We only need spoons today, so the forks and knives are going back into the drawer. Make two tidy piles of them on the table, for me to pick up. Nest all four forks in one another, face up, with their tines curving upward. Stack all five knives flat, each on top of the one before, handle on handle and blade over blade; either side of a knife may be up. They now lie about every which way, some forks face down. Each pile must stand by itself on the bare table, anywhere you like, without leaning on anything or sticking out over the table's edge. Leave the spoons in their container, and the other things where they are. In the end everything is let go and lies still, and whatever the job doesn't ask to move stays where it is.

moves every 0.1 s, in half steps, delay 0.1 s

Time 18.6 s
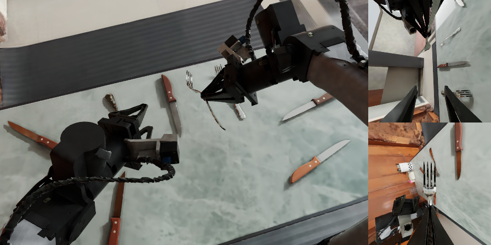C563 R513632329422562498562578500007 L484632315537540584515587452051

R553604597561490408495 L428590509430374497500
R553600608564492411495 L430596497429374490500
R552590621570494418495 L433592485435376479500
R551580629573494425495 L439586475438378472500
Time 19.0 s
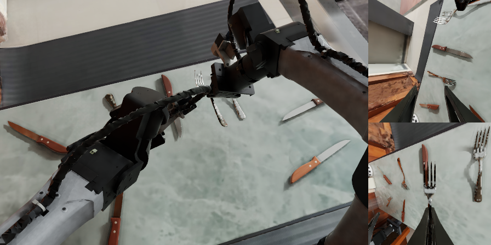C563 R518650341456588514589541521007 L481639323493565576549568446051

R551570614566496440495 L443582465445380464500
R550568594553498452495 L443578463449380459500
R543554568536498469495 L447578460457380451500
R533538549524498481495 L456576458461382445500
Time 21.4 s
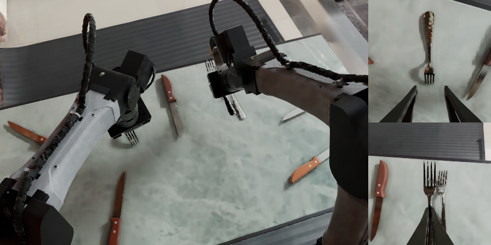C563 R527667360485587546595499533007 L468667329486597521586501551052

R501502496 L502482490
R501502496 L502482490
L501482492
L502482490
L502482490
L501482492
L501482492
L502482490
L501482492
L501482492
L502482490
R518508509 L498498495
R535518514 L494514500
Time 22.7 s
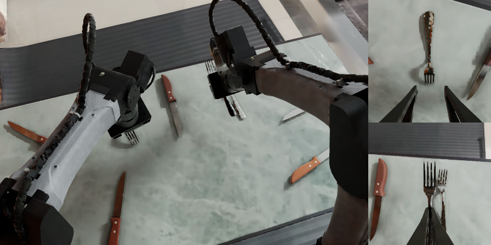C563 R527667359485588546595499533007 L468667329486597521586501551052

R546528520499500502495 L491532501
R543532523 L487546501
R519530518502494505495 L489546500
R499528513502492505495 L493546502
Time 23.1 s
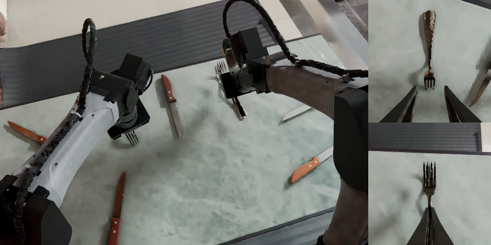C563 R536671361488589544596498529007 L466670331487597522585500552052

R488516510504492506495 L496544499
R484506509504492506495 L496544494495504502500
R485498507504494506495 L495540490492504503500
R485496507505496504495 L497538486490504503500
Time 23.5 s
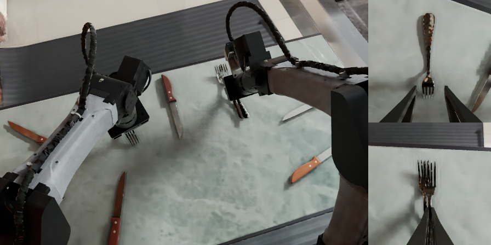C563 R538675362487589544595499530007 L466673333487596524585498553052

R485496505505496504495 L495532485490504503500
R487496506503496503495 L496528483490504503500
R488498504503496503495 L494528483490504503500
R487496506503496503495 L494528481490504505500
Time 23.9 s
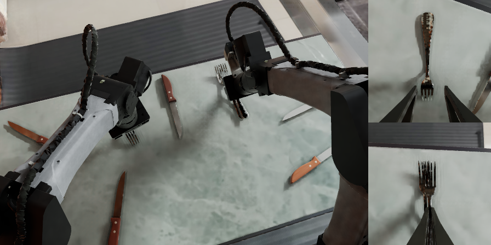C563 R537675362487589544595499530007 L466674334488596525585497553052

R487496506503496503495 L494528481488504504500
R487496506503496503495 L494526481490504505500
R487496506503496503495 L494524481490504505500
R487496506503496503495 L494524481490504505500
R490496505 L494524483490504505500
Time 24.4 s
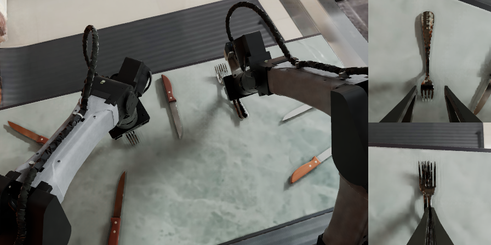C563 R537675362487589544595499531007 L466674333488596525585497553052

R490498505 L494524481490504505500
R492498503 L494524483490504505500
R493498502 L494524483490504505500
R493498502 L494524481490504505500
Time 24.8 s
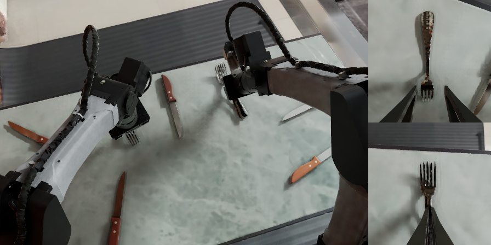C563 R537675363486588545595500531007 L466674333488596525585497553052

R493498502 L494524481490504505500
R493498502 L494524481490504505500
R495498502 L494524481490504505500
R493498502 L494524481490504505500
R495498502 L494522483490504503500
R495498502 L495520485490504503500
R495498502 L497512490495502502500
R495498502 L500506496
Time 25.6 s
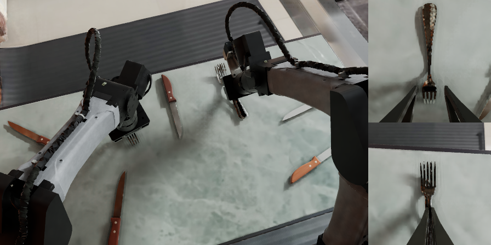C563 R537675363485588545595500532007 L466677332487597522586500552052

R495496502
R496498500
R496496500
R496496500
R497498501
R494496500
R490496498501498503495
R490496498
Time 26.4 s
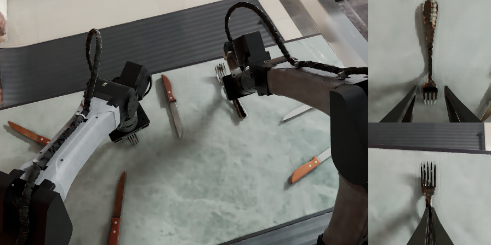C563 R536675363485588545595500532007 L466677332486597522586500552052

R492496499
R496498500
R496498500
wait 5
R500498500500500500529 L500498500501500498460
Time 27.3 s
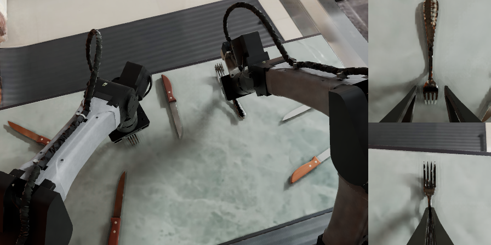C563 R535674363484588545594500533007 L465677332486597521586501551052

R500498500500500500529 L500498500501500498460
R500498500500500500521 L500498500500500500467
L500498500500500500476
L500498500501500498476
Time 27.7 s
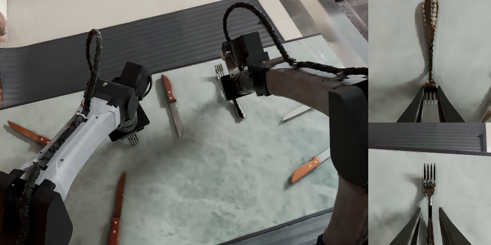C563 R535674363484588545594500533035 L465677332486597521586501551025

L500498500501500498476
L504474500
L508450497
L522406509508512495490
L537372521516522491490
L558370554535550477490
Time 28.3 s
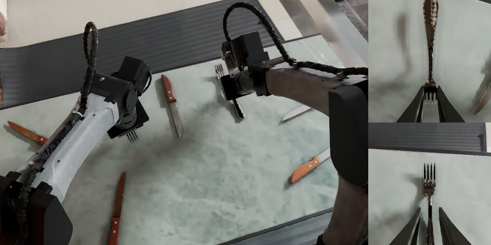C563 R535674363484588545594500533035 L466671332487597522587500550025

L576376581548576465490
L582390593561596463490
L586384606574606462490
L572376598587604469490
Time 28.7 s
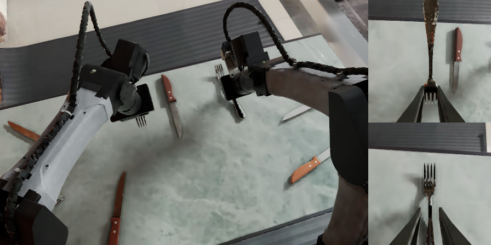C563 R535674363484588545594500533035 L476662339509593536597483518025

L564366591597600475490
L560358572605596478490
L562344567611594478490
L554340550610588486490
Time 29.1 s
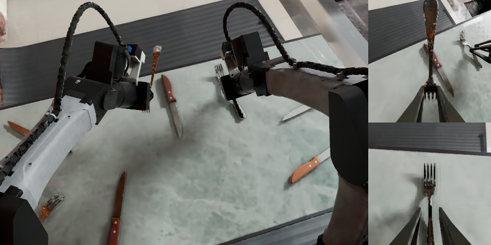C563 R535674363484588545594500533035 L481658347538577551592475468025

L543338534609582495490
L532340510606574502490
L527342495605568506490
R500474496 L522344487608562503490
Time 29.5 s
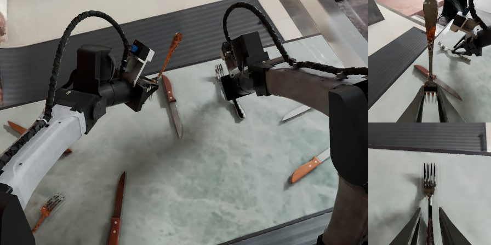C563 R535675363484588545594500533035 L485652349559557557573493432025

R497450492 L517346483608558496490
R490402477491500507508 L513352477607558494490
R482360463485502516508 L511354470605558493490
R472346438465504536505 L509356459600556502490
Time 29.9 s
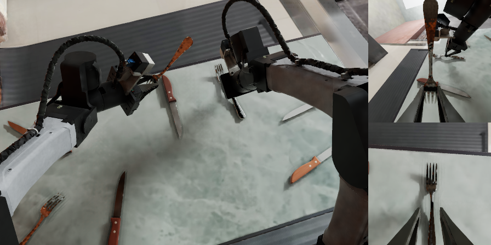C563 R534669361483589542594502534040 L485646346573537557553521418025

R467360408443506553500 L508360445595554510490
R464396381423506567500 L505366436591550520490
R466422365412506573500 L500376432588546523490
R465422361411504582500 L497390428588540521490
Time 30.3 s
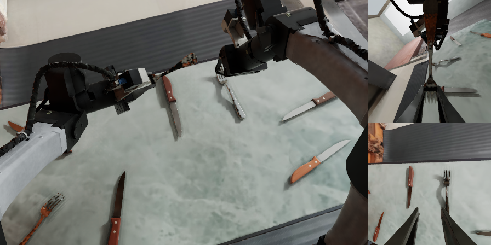C563 R527645355460588526590532530043 L485638341584524549532552421025

R456406363415504588500 L494408427585538518490
R449386371425504596500 L494418427584536509490
R446372379434504601500 L495416430587536501490
R446374383440504601500 L496410432588536493490
